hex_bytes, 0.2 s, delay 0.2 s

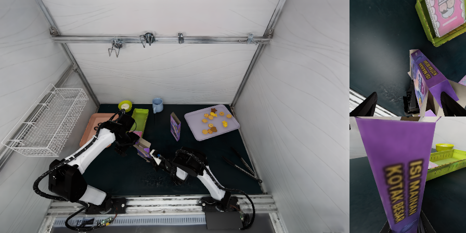R -146 880 386, -84 13 52, 53 1 85, 26. L -242 768 392, 7 99 13, 55 -15 82, 88. Camera 927, 1 78 63, 100 -1 0

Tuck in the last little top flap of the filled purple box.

800800800800800800C718007B488D8237F77FF0E7
